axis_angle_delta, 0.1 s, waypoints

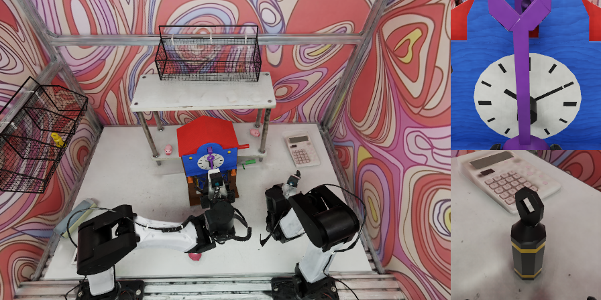R 334 -317 54, 80 -50 -34, -53 -85 0, 68. L 288 -23 230, 98 19 0, 19 -98 1, 29. Camera -123 -58 873, 63 -1 -78, -2 -100 -1

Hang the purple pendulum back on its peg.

right position: 0.0 0.0 0.1; rotation: -0.31 0.16 0.94 0.5; gripper: 6.8
left position: 0.2 -0.2 -0.1; rotation: 0.74 0.27 0.62 0.1; gripper: 0.0
